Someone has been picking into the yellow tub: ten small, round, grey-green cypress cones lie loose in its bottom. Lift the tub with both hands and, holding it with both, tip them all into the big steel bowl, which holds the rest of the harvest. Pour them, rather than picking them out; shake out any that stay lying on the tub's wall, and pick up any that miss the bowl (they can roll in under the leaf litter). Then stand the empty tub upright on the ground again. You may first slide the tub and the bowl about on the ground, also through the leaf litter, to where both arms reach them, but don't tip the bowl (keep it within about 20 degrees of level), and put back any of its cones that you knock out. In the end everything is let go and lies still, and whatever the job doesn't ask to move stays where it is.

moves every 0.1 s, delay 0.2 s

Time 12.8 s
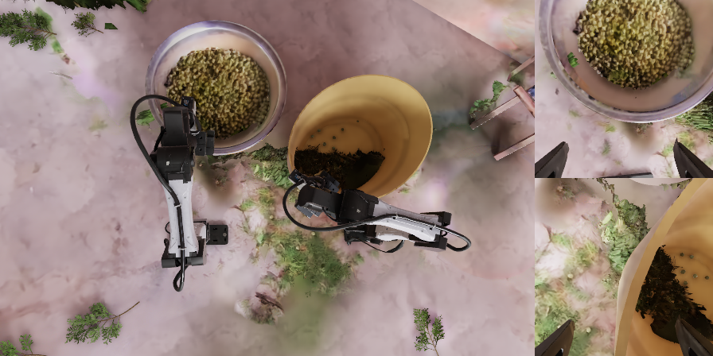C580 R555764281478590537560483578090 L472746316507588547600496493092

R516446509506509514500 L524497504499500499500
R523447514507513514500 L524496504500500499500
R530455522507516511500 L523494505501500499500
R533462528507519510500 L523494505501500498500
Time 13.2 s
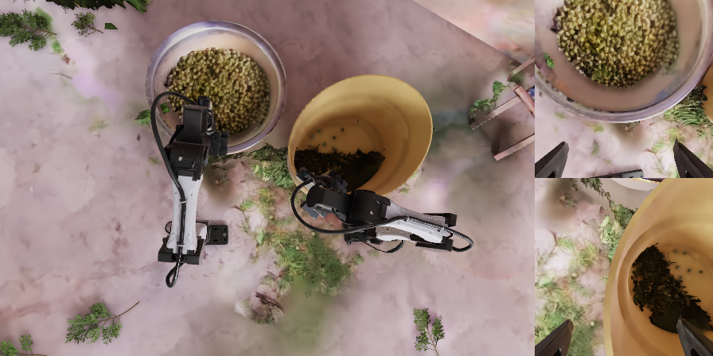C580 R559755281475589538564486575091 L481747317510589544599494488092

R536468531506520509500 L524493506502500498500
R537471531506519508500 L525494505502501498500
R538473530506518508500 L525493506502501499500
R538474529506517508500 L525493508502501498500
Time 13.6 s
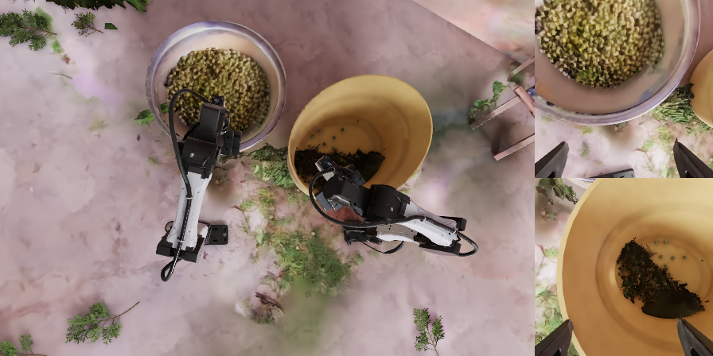C580 R569749286479588543578488562091 L490748317514590542598492485092

R539476527505516508500 L525493508502501498500
R540479525504515507500 L525493508502501498500
R540481522504513506500 L526492508502501498500
R540483519504511505500 L526493508503501498500
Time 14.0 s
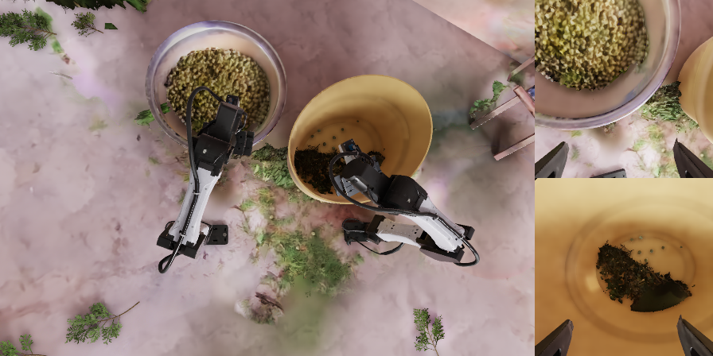C580 R581746295486587548590491543091 L499748317517590539598490481092

R540485517503511505500 L526493508502501498500
R540487516503511504500 L526493507502501498500
R540489514502511504500 L527493508502501498500
R540490513502510503500 L527494507502501498500
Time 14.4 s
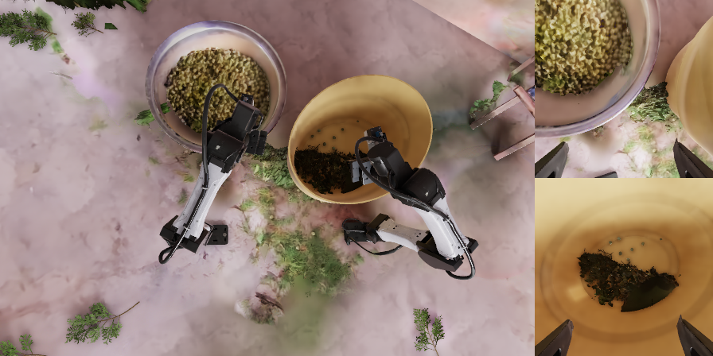C580 R595744302491587549597496525091 L509747318521590538596488477092

R540491511502510503500 L527494507502501498500
R540492510502509502500 L526494507502501498500
R540492508502509502500 L527494507502502497500
R540493508502508502500 L527494508502502497500
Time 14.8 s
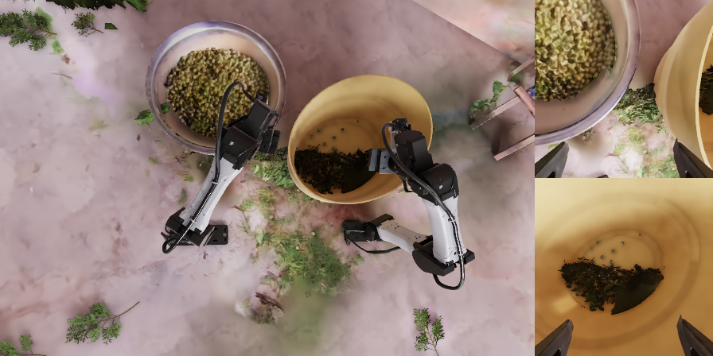C580 R607744306496587548600500508091 L517748319523590536595486474092

R540493507502508502500 L528494508502502497500
R539494507502507502500 L530494507502502497500
R538495507502507502500 L530494506502503497500
R538496508502506502500 L530494506502503497500
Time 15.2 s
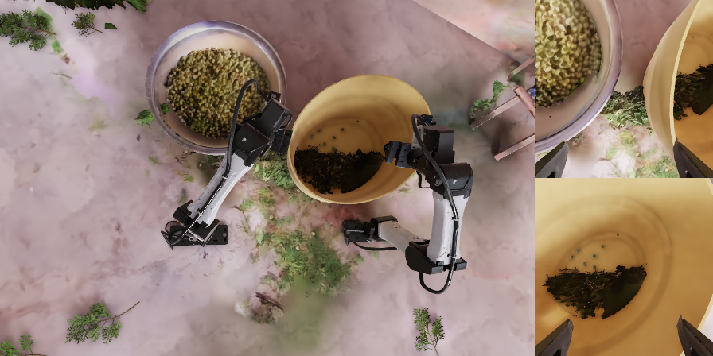C580 R623744309502589546599504488091 L526748320526590535594484470092

R537496507503506502500 L529495506501502497500
R533494507503504501500 L526495505501502497500
R525493506504502500500 L520496503500502497500
R521491506505501499500 L516496502
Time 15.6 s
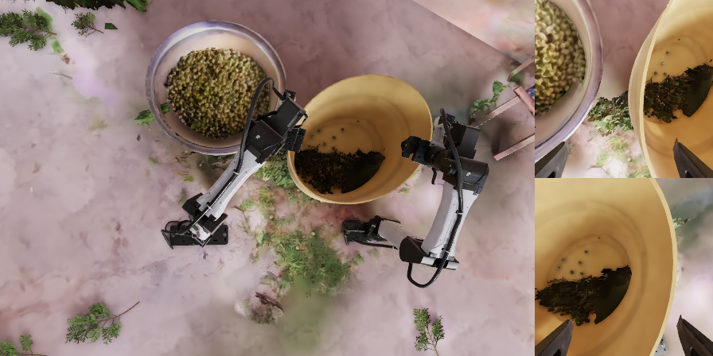C580 R637747310504590543596508474091 L536747321530589534592482466092

R519489506506501499500 L515496501
R518489506506501498500 L515497501500502498500
R515488506506500498500 L512498500
R514488505506499497500 L510497500
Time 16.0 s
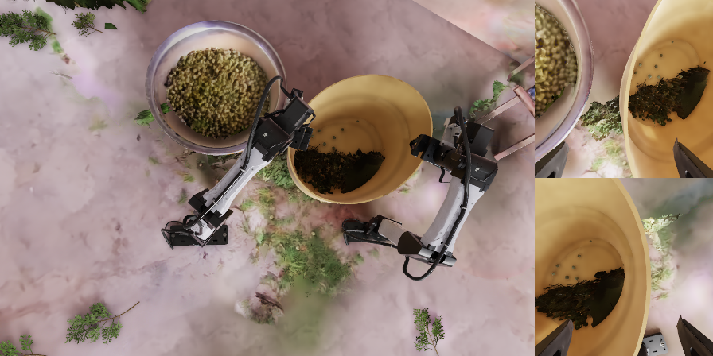C580 R643748311503591541594511468091 L540747322531589534592481465092

R513487505506499497500 L510497500
R513487505506499496500 L510497500
R512487505506499496500 L509498500500501498500
R512486505506499496500 L508497500
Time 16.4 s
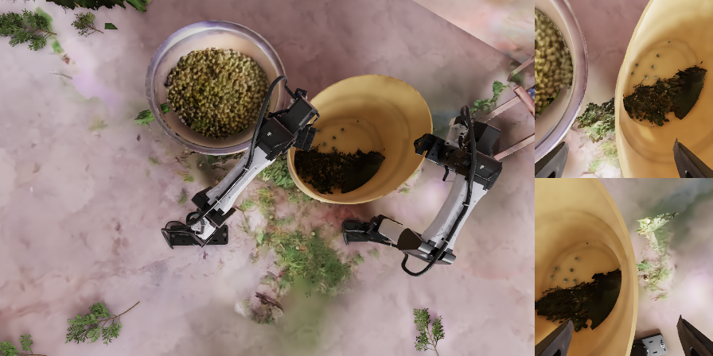C580 R647749311502591541593513465091 L543747322532589533591480464092

R512486504506500496500 L508497500
R510486504506499496500 L508497500
R507486504506498496500 L506498500
R506486504506498495500 L505498500
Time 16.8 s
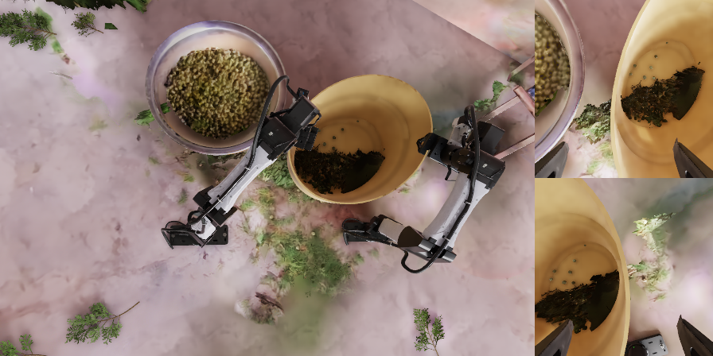C580 R649750311502591540592514464091 L544747322533589533591480464092

R506485504506498495500 L504497500
R506485504506498495500 L504497500
R506485503506498495500 L504498500
R505489502505498496500 L504499499
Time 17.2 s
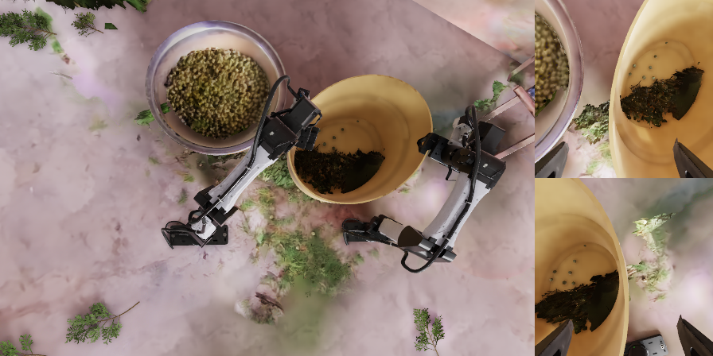C580 R649749312503591541592514464091 L544747322533588533591480464092

R503493500503499497500 L503499499
R501495499
R500496499
R500497499
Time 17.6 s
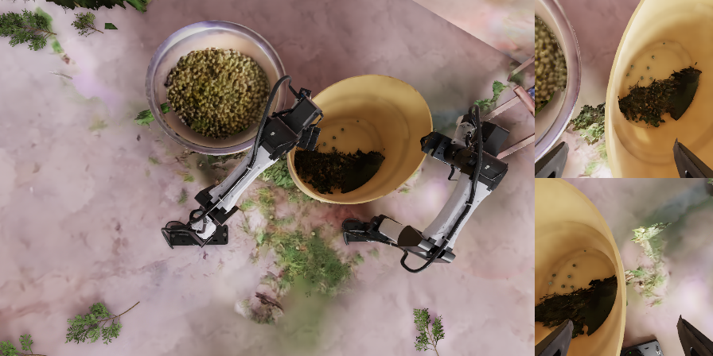C580 R650747313505590544593512466091 L546746322534588533591479464092

R500498499
hold
hold
hold
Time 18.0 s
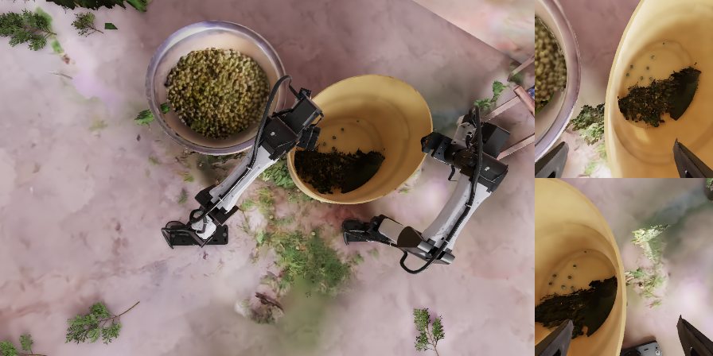C580 R650746313505589545593512466091 L546746322534588533591479464092

hold
R497510502496500501500 L499511502498501503500
R494520504493501503500 L498521504495501505500
R493530505489501505494 L498530506492501508493
R493539505486502506494 L498535506490501509493
R495533504487502505500 L500525506493501507500
R496530503489502504474 L500517506497501504474
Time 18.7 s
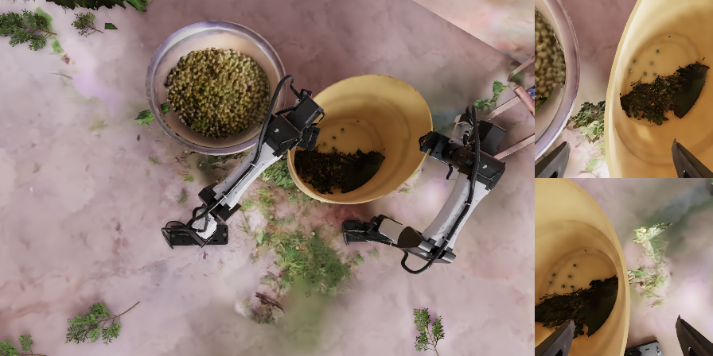C580 R649749314504590543593512466088 L546752322529592527592482464088

R497528502491502504474 L499511506499501502474
R497529502491501504488 L499512505499501503488
R496527501491501504500 L498515504497501504500
R496525501492501503486 L499517505497501504486
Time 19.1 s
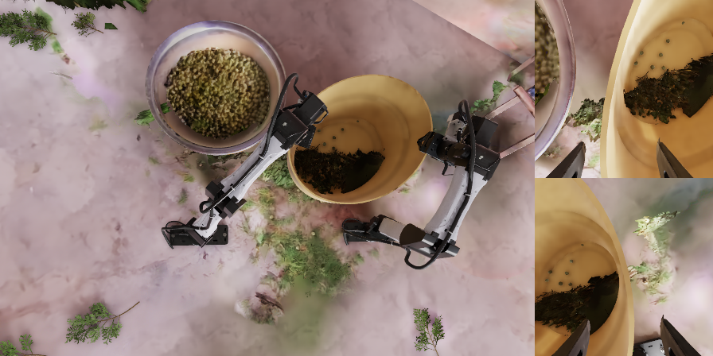C580 R649754315502593537593513465061 L547758323525594523592484465061

R496523500492501503486 L499516504498501503486
R496523500492501503494 L498513503498501502493
R497521500493501503500 L497512503498501502500
R497521500493501503495 L497512502498501503494
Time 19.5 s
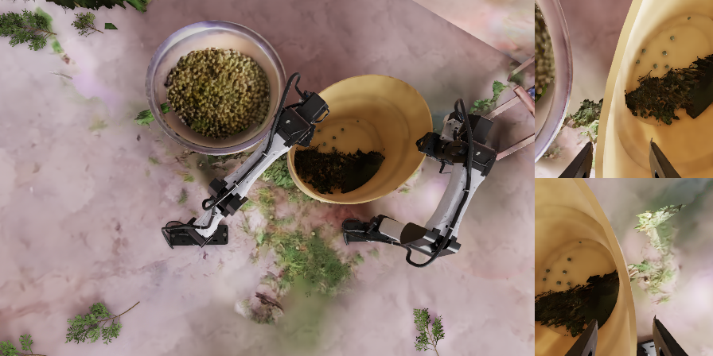C580 R648759316500594534592513464047 L548762324522595520593486465048

R497520500493501503495 L497514503498501503494
R497518499494501502460 L497513503498501503460
R497516499494500502460 L497512502498501503460
R496515498494500502482 L497511502499501502482
